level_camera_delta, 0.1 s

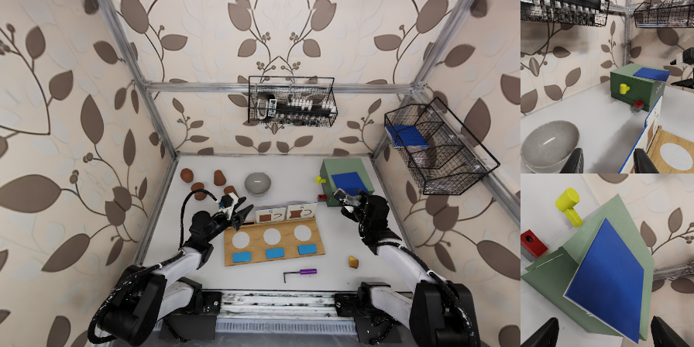R 367 737 476, 2 41 91, 55 -77 33, 73. L -55 680 414, 76 -1 66, 66 0 -76, 38. Camera 898, -1 77 63, 100 1 0

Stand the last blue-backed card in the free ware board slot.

R502505499517474485499 L500500500500500500501
